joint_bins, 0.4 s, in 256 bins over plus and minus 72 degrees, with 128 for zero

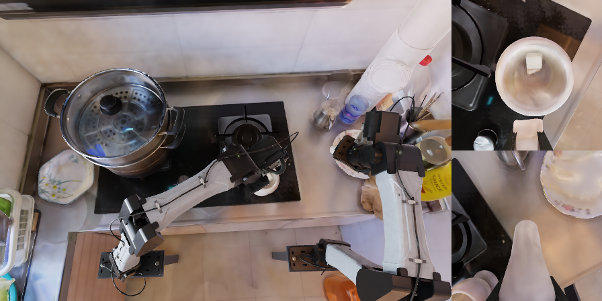R joints -9 75 77 -69 0 25, 285 -354 233, 39 -6 -92, -52 -83 -17, 34. L joints -59 120 115 -68 0 4, 242 -97 171, 15 -26 -95, -90 -44 -2, 17. Camera 28 5 924, 37 -2 -93, -3 -100 0

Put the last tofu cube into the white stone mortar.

128 128 128 128 128 128 62 128 131 132 125 127 127 43
